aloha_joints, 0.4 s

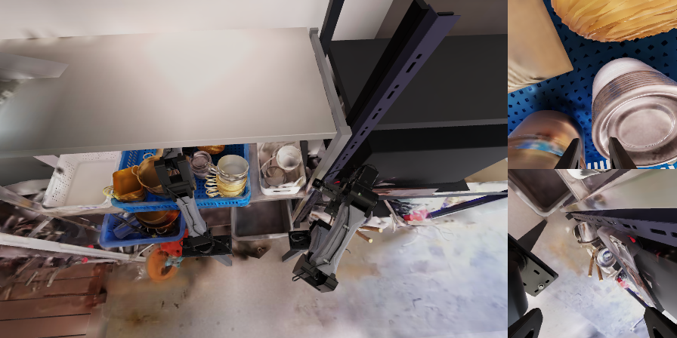R joints -37 44 64 -91 -4 -90, 106 -289 223, 30 -13 -94, 76 -56 32, 92. L joints 11 118 108 -80 1 30, 389 305 135, 0 0 -100, -33 -94 0, 27. Camera -148 40 1003, 46 -3 -89, -6 -100 0
[0.190, 2.056, 1.889, -1.393, 0.018, 0.528, 0.29, -0.653, 0.767, 1.117, -1.585, -0.071, -1.574, 1.00]

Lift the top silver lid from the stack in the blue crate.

[0.191, 2.052, 1.851, -1.360, 0.019, 0.530, 0.28, -0.653, 0.767, 1.116, -1.589, -0.070, -1.574, 1.00]
